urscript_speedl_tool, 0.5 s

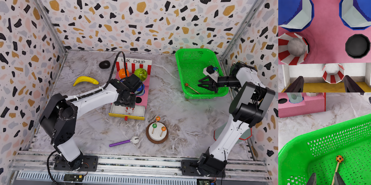R 359 724 513, -78 55 29, 34 -1 94, 26. L -53 759 405, 3 95 30, 99 1 -14, 58. Camera 843, 2 85 53, 100 -2 0

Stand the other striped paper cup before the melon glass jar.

speedl(in_tool([0.000, 0.000, 0.000, 0.00, 0.00, 0.00]), a=5) # right
rq_move(184) # right
speedl(in_tool([-0.034, 0.017, 0.021, 0.01, -0.01, 0.04]), a=5) # left
rq_move(97) # left
